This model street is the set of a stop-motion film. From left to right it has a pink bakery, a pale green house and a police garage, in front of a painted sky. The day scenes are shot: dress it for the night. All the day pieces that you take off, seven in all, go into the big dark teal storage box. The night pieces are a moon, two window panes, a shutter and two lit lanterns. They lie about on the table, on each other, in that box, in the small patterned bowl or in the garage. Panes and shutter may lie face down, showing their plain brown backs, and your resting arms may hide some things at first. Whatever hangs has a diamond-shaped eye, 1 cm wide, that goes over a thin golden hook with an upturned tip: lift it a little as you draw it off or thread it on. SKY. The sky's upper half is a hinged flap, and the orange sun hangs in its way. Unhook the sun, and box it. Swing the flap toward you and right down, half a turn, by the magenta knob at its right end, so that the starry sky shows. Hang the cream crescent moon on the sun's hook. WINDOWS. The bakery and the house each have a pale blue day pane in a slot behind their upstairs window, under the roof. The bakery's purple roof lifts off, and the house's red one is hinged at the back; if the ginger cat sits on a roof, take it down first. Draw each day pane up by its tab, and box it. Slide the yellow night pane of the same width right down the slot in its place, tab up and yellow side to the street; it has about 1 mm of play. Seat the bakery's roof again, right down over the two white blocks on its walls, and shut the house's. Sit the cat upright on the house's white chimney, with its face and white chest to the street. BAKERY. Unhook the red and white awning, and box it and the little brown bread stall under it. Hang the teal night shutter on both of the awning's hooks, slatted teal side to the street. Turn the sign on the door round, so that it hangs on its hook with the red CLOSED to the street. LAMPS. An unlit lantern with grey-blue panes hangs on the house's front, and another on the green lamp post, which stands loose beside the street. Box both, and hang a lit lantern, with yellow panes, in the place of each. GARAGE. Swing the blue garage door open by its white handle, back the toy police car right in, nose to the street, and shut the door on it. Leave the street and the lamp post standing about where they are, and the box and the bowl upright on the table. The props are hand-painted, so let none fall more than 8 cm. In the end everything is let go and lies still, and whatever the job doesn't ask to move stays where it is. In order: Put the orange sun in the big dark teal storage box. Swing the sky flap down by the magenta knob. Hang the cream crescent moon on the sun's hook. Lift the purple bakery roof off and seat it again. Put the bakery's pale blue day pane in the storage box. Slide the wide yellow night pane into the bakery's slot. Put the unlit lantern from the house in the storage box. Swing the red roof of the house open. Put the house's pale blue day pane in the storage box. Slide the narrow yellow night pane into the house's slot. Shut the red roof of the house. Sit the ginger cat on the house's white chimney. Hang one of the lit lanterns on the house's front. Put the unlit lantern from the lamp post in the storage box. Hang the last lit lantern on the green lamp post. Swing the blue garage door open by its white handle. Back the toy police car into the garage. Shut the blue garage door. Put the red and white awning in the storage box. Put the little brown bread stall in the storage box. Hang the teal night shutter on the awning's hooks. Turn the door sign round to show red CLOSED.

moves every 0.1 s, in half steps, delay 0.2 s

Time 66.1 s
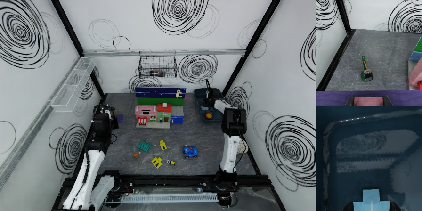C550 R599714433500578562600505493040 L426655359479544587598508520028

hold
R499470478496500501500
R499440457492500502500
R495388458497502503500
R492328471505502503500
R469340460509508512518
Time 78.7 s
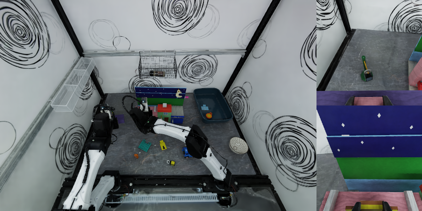C550 R476674393494534594600506504023 L426655359479544587598508520028

R496520501
R496524501
R496528499
R498528498496500499490
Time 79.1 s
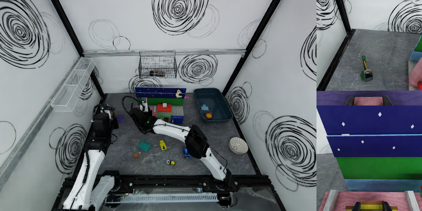C550 R476675393495534594600506503023 L426655359479544587598508520028

R498524498
R498522498496500501490
R498522498
R498526498496500499490
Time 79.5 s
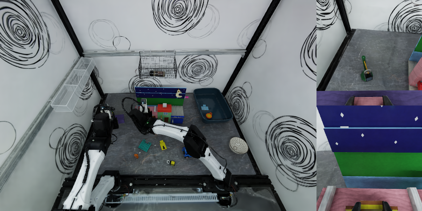C550 R475678393495535593600504503023 L426655359479544587598508520028

R498524498
R498522498496500499490
R498522498
R497522497496500499490
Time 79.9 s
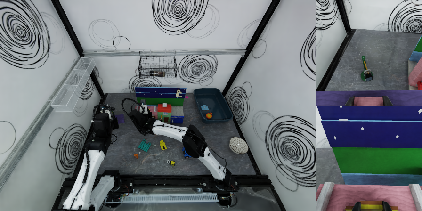C550 R475681393496536593600503503023 L426655359479544587598508520028

R498516498
R500512498
R499506496
R500506498
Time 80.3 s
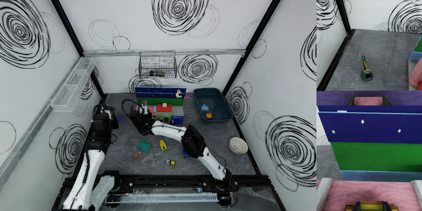C550 R475683394496537593600502503023 L426655359479544587598508520028

R499506496
R499504496
R500504498
R500504498
R497504497
R498504498
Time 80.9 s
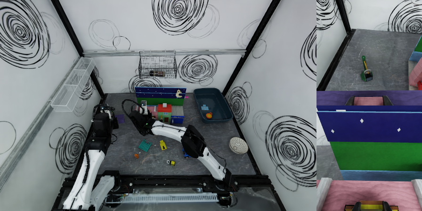C550 R475683393497537593600503502023 L426655359479544587598508520028

R500504498
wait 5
R500502500500500498516
R500502500500500498516
R500502500500500498514
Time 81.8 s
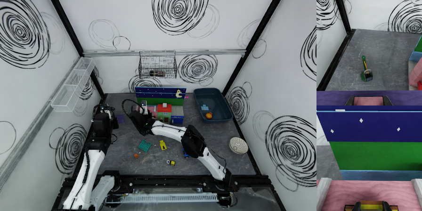C550 R476684393497538592600502502031 L426655359479544587598508520028

R497494503
R495488503503500505500
R495488503503500505500
R496476480503500505500
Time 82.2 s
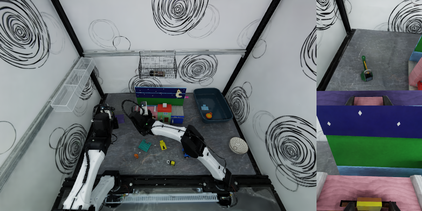C550 R476685393498539592600500502038 L426655359479544587598508520028

R499464455503500505500
R501458438503498505500 L521484510516506507490
R504448423503498505500 L539468520529512512490
R535434435503496512500 L579472544533522511490
R564424454502496518500 L606476565530528508490
R612432458497492515500 L623460586528524496490
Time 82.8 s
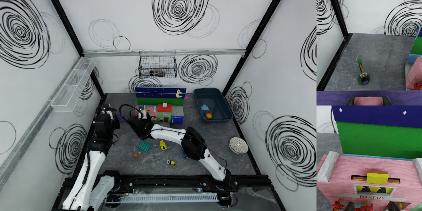C550 R476686381494542590600497508038 L434653362486535593599509511028

R635436461495490513500 L628446599526520488490
R646446456494488510500 L625440604525512484490
R641452453493486508500 L621428607528508480490
R621464454493488504500 L609438606527502482490
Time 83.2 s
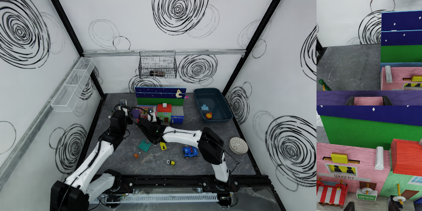C550 R496681375492547588599497511038 L454654375500533594600508497028

R609478456492490500500 L598458606522498487490
R581480468494492501500 L579482591516496490490
R566484476496494499500 L567494576515498493490
R542486487 L536518543509496494490
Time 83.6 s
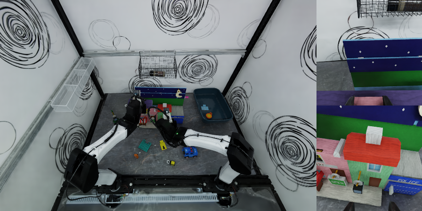C550 R514677368488550585599498515038 L471651392505526596600504494028

R527490492498498500500 L512536520505496497490
R517494494 L498534502502494498490
R515496493 L493538495496494501490
R513494493 L494528499496496501490
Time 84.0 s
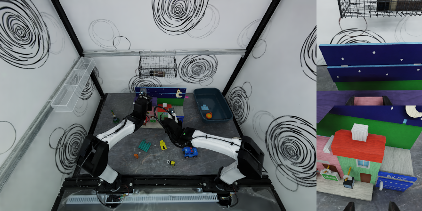C550 R518676367487552584599497516038 L475656397505525597600504494028

R513492495 L496520501
R513492495 L498520500
R511492496 L502518500
R507494496 L502518500
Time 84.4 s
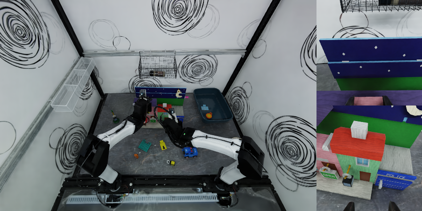C550 R519676367487552584599498517038 L475657397504525597600504494028

R504498499 L500514500
L500510500
hold
hold
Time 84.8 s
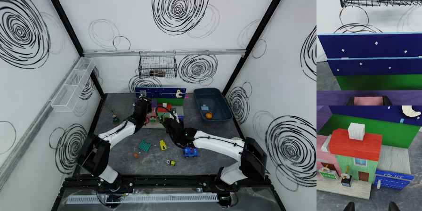C550 R520676366487552584599498516038 L475659397504526596600504495028

hold
hold
hold
hold
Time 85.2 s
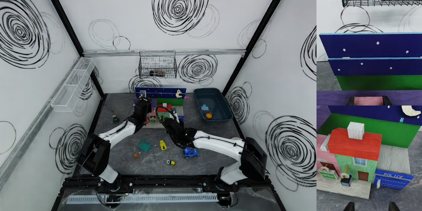C550 R520676366487552584599498516038 L474659397503526597600504496028

L502508502502500500490
L504516501503500497490
L504526501
L504530501
L504522501502500500490
L504514501500500500490
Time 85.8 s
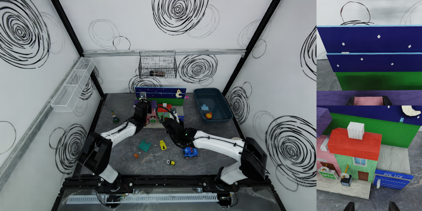C550 R520676366487552584599498516038 L474665397503526596600504496028

L504502501
L504498499
L504496499
L504498499
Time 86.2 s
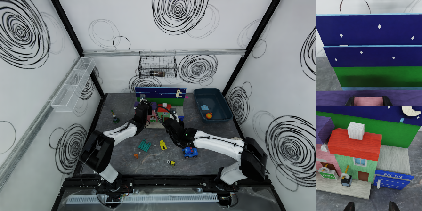C550 R520675367487552585599498516038 L475666397503526596600504496028

L504498499
L504498499
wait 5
L498506502502500500490
L498512502503500497490
L498522502
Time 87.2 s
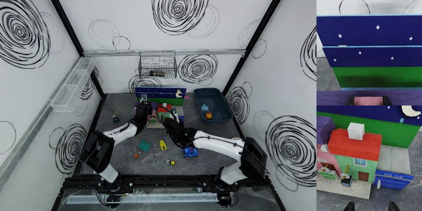C550 R520675367487552585599498516038 L475666397503526597600503496028

L498530502
L498528502500500500490
L498524502
L498512502
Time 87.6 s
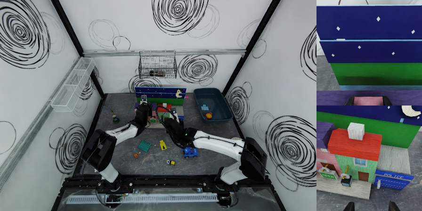C550 R520675367487552585599498516038 L475671397503526597600503496028

L498506502
hold
hold
L498504500
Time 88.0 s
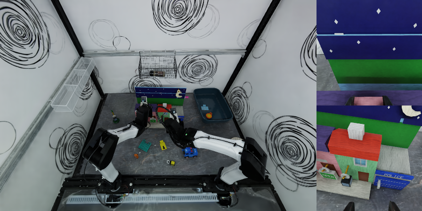C550 R520675367487552585599498516038 L475672397503525597600503496028

L498504500
L498504498
L498504500
hold
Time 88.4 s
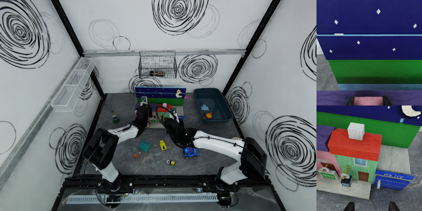C550 R520675367487552585599498516038 L475672397503525597600503496028

hold
R480508504512506508511 L500502500498500502514
R461516508523510513511 L500500500498500502514
R442554508532516518507 L497498478497500503513
R429586503535522519500 L493494459495498503500
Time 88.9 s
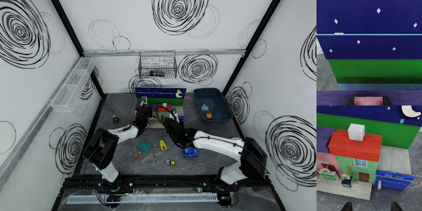C550 R517677367486547587599500515048 L475672397503525597600503496040

R426600499535524519500 L489492431491500506500
R425588502536526523500 L492480414491502506500
R437570511531522522500 L478470407489508504500
R449558519525518519500 L464472408483514508500
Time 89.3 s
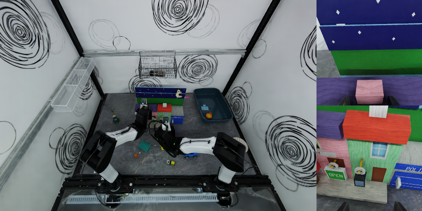C550 R506697366491536593599499510049 L475671387504528596600505494040

R473528536518514517500 L461476422485512505500
R492510549511510512500 L469480439487512505500
R504498540507508505500 L480496463489508506500
R507500533502506500500 L490506480491506506500
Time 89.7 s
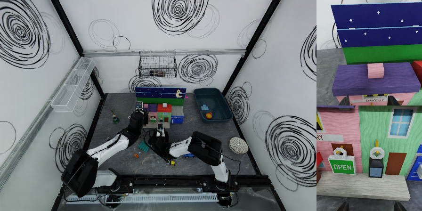C550 R502705369493530595600503506049 L470663377508528596599504491040

R497506515 L496510489493504506500
R491510506 L494508491495504505500
R488510503 L494504491
R486510501 L494504493
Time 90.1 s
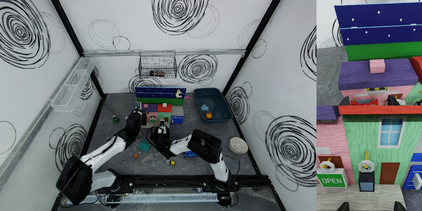C550 R504704374496529596600504503049 L470664376509531595599504489040

R486510501 L494502493
R490510502 L494500493
R496510501 L494500493
R498508498 L497498495
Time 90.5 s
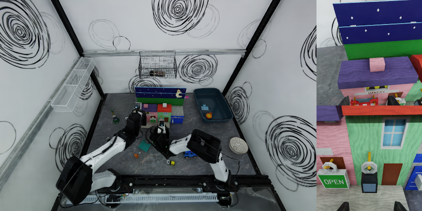C550 R503704374496529596600504503049 L469664375510532594599505488040

hold
hold
hold
hold
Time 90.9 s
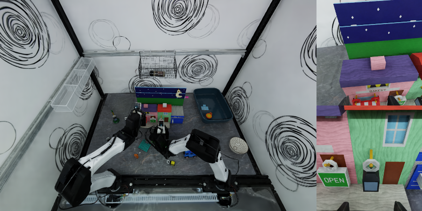C550 R503705374496529595600504503049 L469664375510532594599506487040

hold
hold
R500502518502500502500
R500506539
R500508549
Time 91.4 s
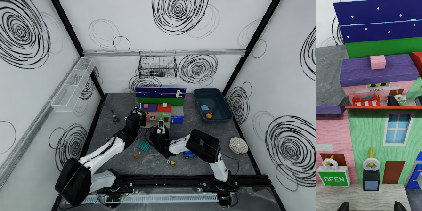C550 R502706374496530595600503504049 L469664375510533594599506487040

R503504553
R503498544
R500496537505500505500
R499496533505500505500
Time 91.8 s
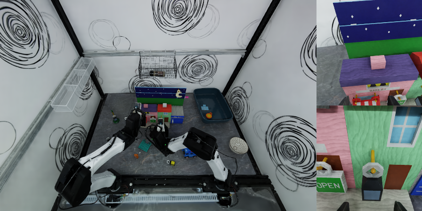C550 R503708381497530595600502503049 L469664375510533594599506487040

R499498535
R502496530
R504496526
R502494518
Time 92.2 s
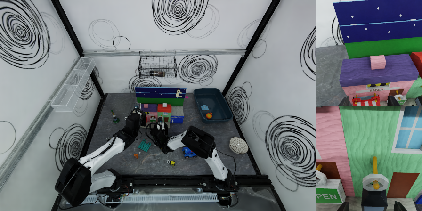C550 R503709385497530595600502503049 L469664375510533594599506487040

R501492512
R500492510
R502490508
R502490510
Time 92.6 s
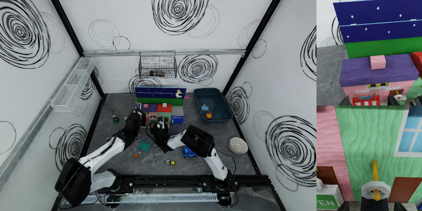C550 R503709386496530595600502503049 L469664375510533594599506487040

R504492509
R504492507
R503494505
hold
hold
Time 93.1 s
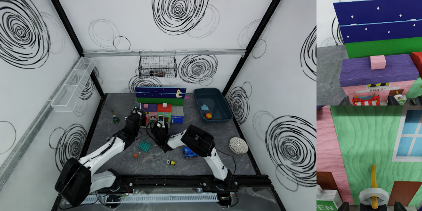C550 R503708387496528596600504503049 L469664375510533594599506487040

hold
R500500500500500498460
R500502498500500498460
R500502498498500498470
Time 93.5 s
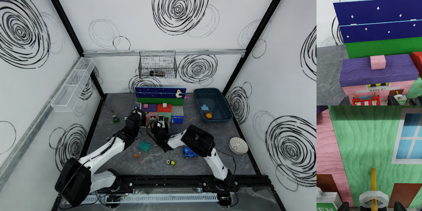C550 R503708387496528596600504503026 L469664375510533594599506487040

R500502498498500498479
R500502498498500498479
R500502498498500498479
R498496490
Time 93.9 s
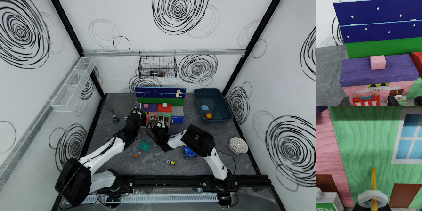C550 R503708387496528596600504503022 L469664375510532594599506487040

R494490483
R495490485
R496488489500498500490
R496490489
R496488489
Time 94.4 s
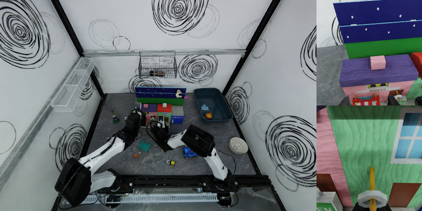C550 R503708387497529596600503502022 L469664375510532594599506487040

R496488489
R496488489
R496490489
R496490491
R499494494
hold
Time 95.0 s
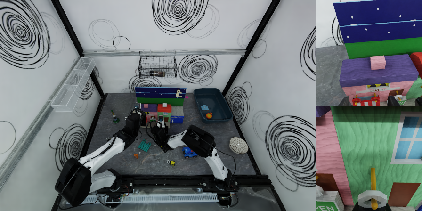C550 R503707386496528596600503503022 L469664375510532594599506487040

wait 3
R499498494
R500494490
R499494484
R500492480
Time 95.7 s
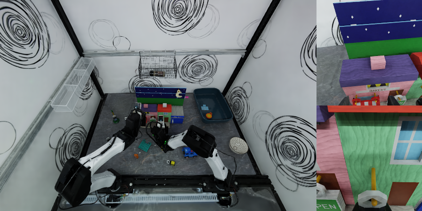C550 R503706385496528596600503504022 L469664375510532594599506487040

R502494471498502500490
R509494463
R542488468492504500490
R574484474487502497490
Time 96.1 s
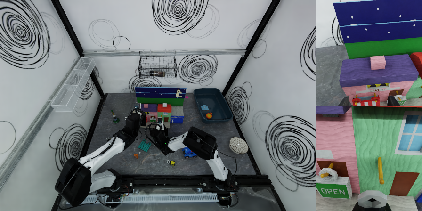C550 R501707379492530595600502507022 L469664375510532594599506487040

R623474472478502494490
R649466470472500494490
R666464464468504495490
R668468462466506495490
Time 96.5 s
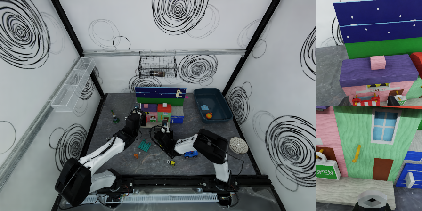C550 R519701370492540591600500509022 L469664375510532594599506487040

R668478472462516496490
R672488483460524496490
R670486519464536502490
R665484544466544505490
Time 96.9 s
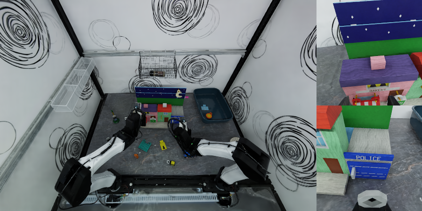C550 R546691368499551586600504499022 L469664375510532594599506487040

R653502576468550505490
R639506597471554508490
R629524614473550508490
R626534618473548510490
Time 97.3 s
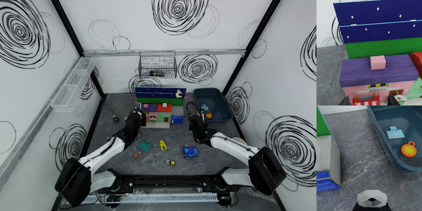C550 R572690380520563575595505471022 L469664375510532594599506487040

R621534623478544511490
R617530626480542510490
R617532624480538512490
R618536622480536512490
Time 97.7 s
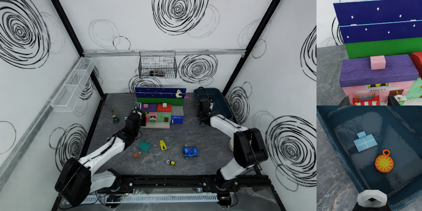C550 R591695400533572561585504448022 L469664375510532594599506487040

R613532615486532511490
R606528612492528510490
R582540589497522507490
R568552571501518504490
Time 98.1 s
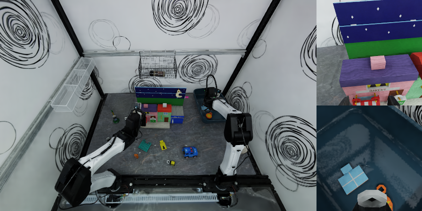C550 R606697418537576553577507436022 L469664375510532594599506487040

R539598530497512503490
R522634509494508501490
R514620499496506501490
R516594499
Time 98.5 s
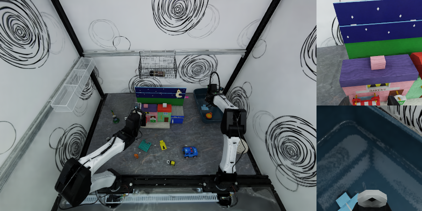C550 R612707426539577551573507433022 L469664375510532594599506487040

R519556502500506500490
R519532502502506500490
R521526502
R520528498
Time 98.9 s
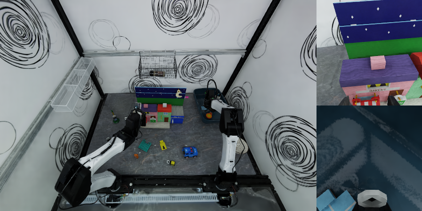C550 R612717424538579549573506432023 L469664375510532594599506487040

R520524500
R519524502
R518524500
R518524500
R515522501
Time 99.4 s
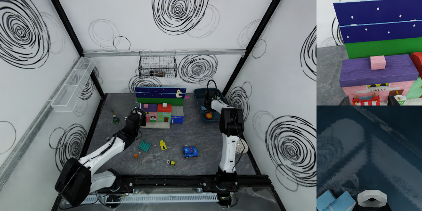C550 R612717424538578549573506432023 L469664375510532594599506487040

R514518499
R512510499
R509498502
R505492503
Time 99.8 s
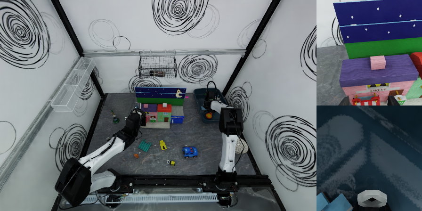C550 R613721423539579547572505431023 L469664375510532594599506487040

R501492504
R500492502
R500492502
R500492502
R502494502
R500494502
R500494502
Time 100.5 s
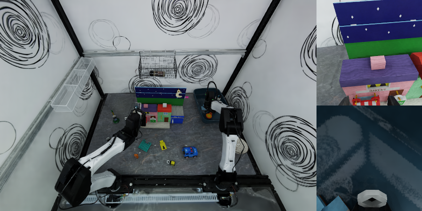C550 R613721423539579547572505431023 L469664375510532594599506487040

R500494502
R500494502
R498494502
R498494502
R498494502
R498496502
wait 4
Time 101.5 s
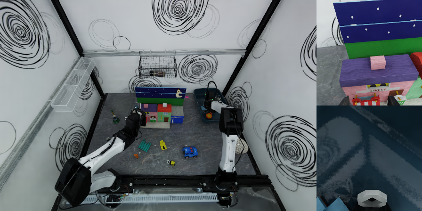C550 R614720424540579547572505431023 L469664375510532594599506487040

R500498500500500500518 L514498507508504517519
R500498500500500500518 L525494513516506535519
R490468484498500498516 L548502512520514565510
R481438469494500499500 L561510509521518590500
R479400470496500499500 L572502509524518603500
